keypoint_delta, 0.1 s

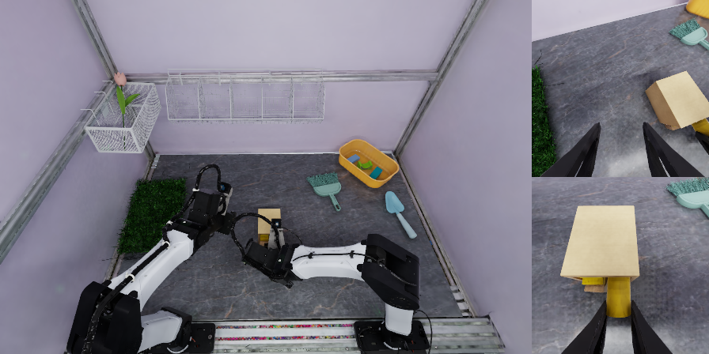R 31 822 381, 0 71 70, 100 1 0, 28. L -131 741 456, 22 72 66, 94 1 -33, 54. Camera 878, 0 77 64, 100 0 0

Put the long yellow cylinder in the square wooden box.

R497500518510498501488498501 L500500500504500499496500502
